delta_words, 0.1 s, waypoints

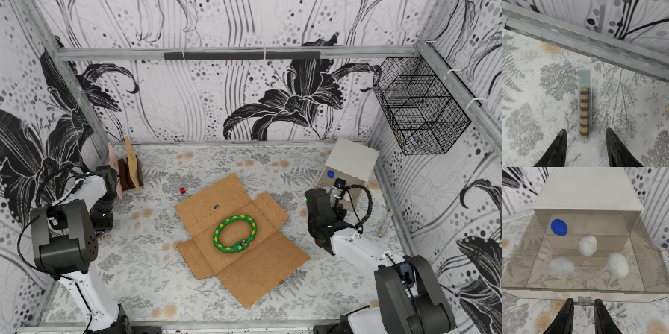R 261 782 489, 43 50 76, 87 0 -49, 21. L -509 844 422, -46 87 -17, -35 0 94, 39. Camera 910, 0 78 63, 100 0 0

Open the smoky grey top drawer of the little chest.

R down 1 near 9 tipnear 1 close 21 L right 0 tipaway 0 open 1
